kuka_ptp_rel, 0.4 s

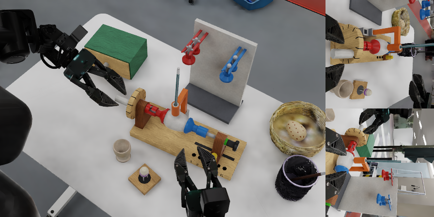R joints -12 -67 59 -110 -43 -29 -4, 418 -117 177, 70 70 -10, 71 -71 0, 31. L joints -53 60 -75 -82 45 -5 -50, 470 152 121, 12 -84 -52, -99 -15 0, 39. Camera 18 -325 967, 47 34 -81, 59 -81 0

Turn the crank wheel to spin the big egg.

R: GRIP(32.4)
L: PTP_REL {A1 0.10, A2 -0.52, A3 -0.05, A4 0.47, A5 -0.18, A6 -0.23, A7 0.04}
L: GRIP(0.0)
